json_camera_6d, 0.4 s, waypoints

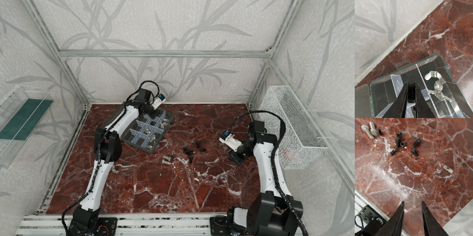R 248 178 805, -26 39 88, 72 -53 45, 31. L -120 -38 1085, 43 9 90, 67 63 -38, 13. Camera 888, 0 -64 -77
{"right": {"position": [0.248, 0.178, 0.805], "rotation": [-0.644, -0.753, 0.136, 0.718, -0.533, 0.448], "gripper": 0.031}, "left": {"position": [-0.120, -0.038, 1.085], "rotation": [0.603, -0.769, -0.211, 0.674, 0.633, -0.381], "gripper": 0.013}}

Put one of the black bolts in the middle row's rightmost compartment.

{"right": {"position": [0.248, 0.178, 0.805], "rotation": [-0.645, -0.752, 0.136, 0.717, -0.534, 0.448], "gripper": 0.031}, "left": {"position": [-0.113, -0.046, 1.109], "rotation": [0.568, -0.774, -0.279, 0.685, 0.633, -0.361], "gripper": 0.026}}
